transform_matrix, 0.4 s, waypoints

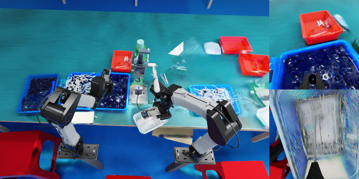R 185 -117 42, -10 14 -99, 94 34 -5, 2. L 417 184 49, 87 -19 -45, -23 -97 -5, 12. Camera -165 14 904, 52 1 -85, 3 -100 1
right matrix: -0.331 0.938 -0.103 0.185 0.929 0.343 0.137 -0.117 0.164 -0.050 -0.985 0.042; gripper: 0.002
left matrix: 0.433 -0.234 0.871 0.417 -0.148 -0.971 -0.188 0.184 0.889 -0.047 -0.455 0.049; gripper: 0.012

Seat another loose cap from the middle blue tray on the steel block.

right matrix: 0.308 0.951 -0.036 0.207 0.789 -0.234 0.567 -0.127 0.531 -0.203 -0.823 0.081; gripper: 0.000
left matrix: 0.120 -0.571 0.812 0.367 -0.440 -0.764 -0.473 0.120 0.890 -0.300 -0.343 0.099; gripper: 0.000
